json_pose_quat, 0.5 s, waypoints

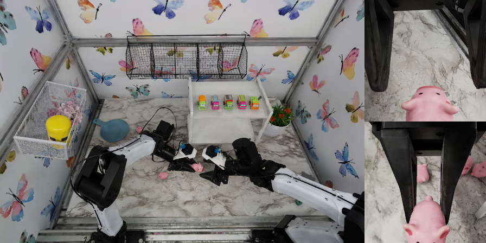R 221 -27 167, 24 81 -53, 95 -31 -4, 61. L 236 17 144, -30 -86 -42, -94 34 0, 22. Camera -126 68 872, 63 -1 -77, -1 -100 1
{"right": {"position": [0.221, -0.027, 0.167], "rotation": [0.297, -0.713, -0.507, -0.382], "gripper": 0.061}, "left": {"position": [0.236, 0.017, 0.144], "rotation": [0.441, 0.485, -0.688, 0.311], "gripper": 0.022}}

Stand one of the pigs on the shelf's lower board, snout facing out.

{"right": {"position": [0.227, -0.012, 0.153], "rotation": [0.295, -0.721, -0.499, -0.380]}, "left": {"gripper": 0.017}}
